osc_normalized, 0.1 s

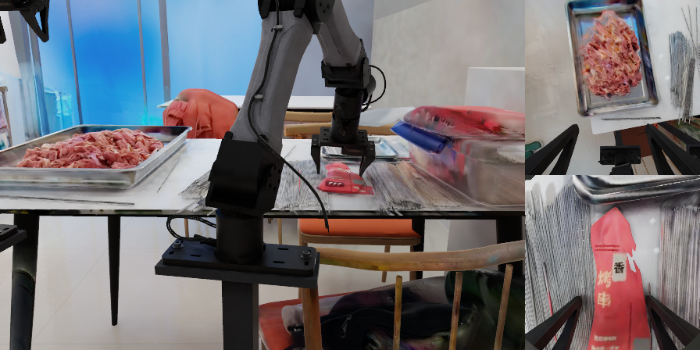R 452 -357 18, 36 6 -93, 4 -100 -5, 90. L 278 268 305, 47 -2 -88, -2 -100 1, 92. Camera -524 -353 262, 95 17 -26, 18 -98 0

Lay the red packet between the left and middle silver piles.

[0.000, 0.000, 0.000, -0.004, -0.008, 0.002, -0.81, 0.000, 0.000, 0.000, 0.000, 0.000, 0.000, -1.00]
